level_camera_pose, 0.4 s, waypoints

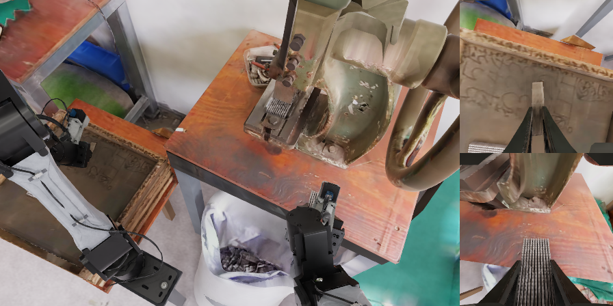R 188 679 233, 32 56 76, 93 -4 -36, 45. L -402 804 444, 11 89 44, 98 -3 -19, 16. Camera 726, 0 87 49, 100 0 0
R547670308532556576593496464045 L400701361511589544598497481016

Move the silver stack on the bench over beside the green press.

R536667320537550578590499457035 L394704366521587545592498461001
